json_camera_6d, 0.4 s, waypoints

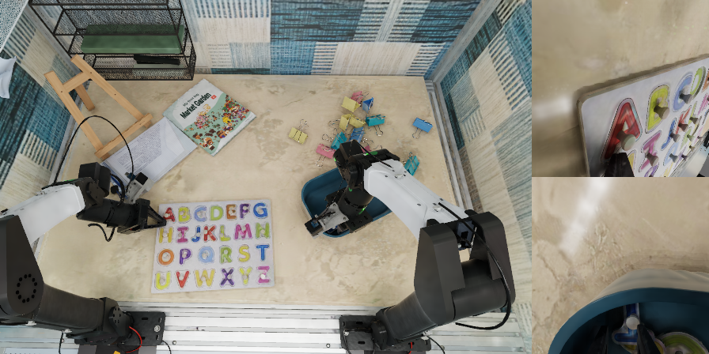R 181 124 768, -12 60 79, -49 -73 48, 20. L -273 118 794, 65 28 70, 75 -31 -58, 0. Camera 791, -1 -40 -92
{"right": {"position": [0.181, 0.124, 0.768], "rotation": [-0.863, 0.331, -0.383, -0.491, -0.729, 0.477], "gripper": 0.020}, "left": {"position": [-0.273, 0.118, 0.794], "rotation": [-0.050, -0.909, 0.413, 0.754, -0.305, -0.581], "gripper": 0.000}}

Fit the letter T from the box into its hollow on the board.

{"right": {"position": [0.170, 0.122, 0.785], "rotation": [-0.858, 0.328, -0.395, -0.492, -0.745, 0.451], "gripper": 0.019}, "left": {"position": [-0.281, 0.128, 0.803], "rotation": [-0.051, -0.901, 0.431, 0.798, -0.297, -0.525], "gripper": 0.000}}
